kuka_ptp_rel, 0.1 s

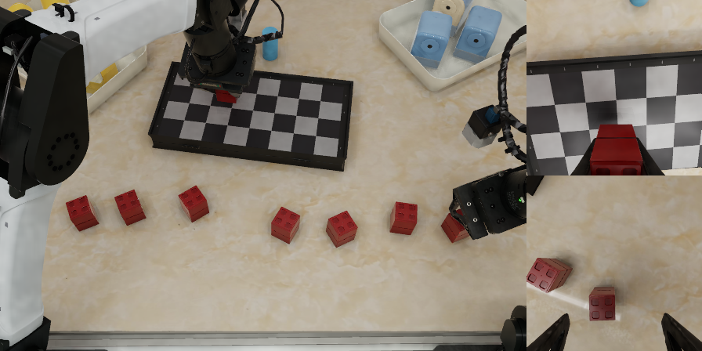R joints -2 54 32 -44 -8 -21, 211 -289 82, 40 13 -91, 35 -94 2, 81. L joints -30 126 106 -56 -1 -18, 418 63 81, 22 -10 -97, -22 -97 5, 31. Camera -127 3 713, 52 1 -85, -1 -100 -1

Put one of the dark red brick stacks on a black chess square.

R: PTP_REL {A1 -0.05, A2 -0.06, A3 0.06, A4 -0.11, A5 0.02, A6 -0.15}
R: GRIP(80.0)
L: PTP_REL {A1 0.00, A2 -0.15, A3 -0.27, A4 0.18, A5 -0.01, A6 0.02}
L: GRIP(26.3)
